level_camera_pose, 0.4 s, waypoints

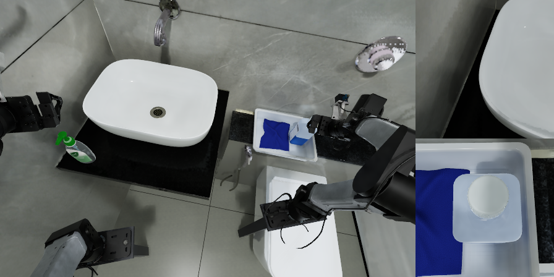R 488 562 417, 11 80 58, 98 1 -19, 94. L -348 339 280, -12 54 84, 99 0 14, 95. Camera 651, 7 85 52, 100 -9 0
R622640354511580558598501481094 L413585320488554584599500514095

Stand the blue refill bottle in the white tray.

R623636356511578562598500482094
